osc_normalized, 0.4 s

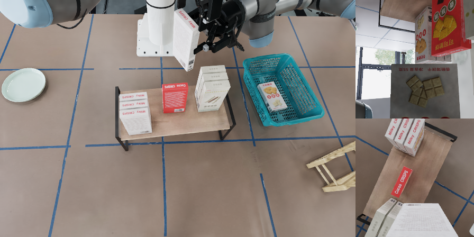R 435 71 473, 0 0 -100, -87 -48 0, 88. L 436 66 401, 48 -86 -17, 87 49 0, 76. Camera 849 -7 798, -41 8 -91, 7 100 5

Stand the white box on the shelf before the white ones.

[0.000, 0.004, -0.027, 0.000, 0.000, 0.000, -1.00, 0.002, 0.002, 0.001, 0.000, 0.000, 0.000, -0.73]
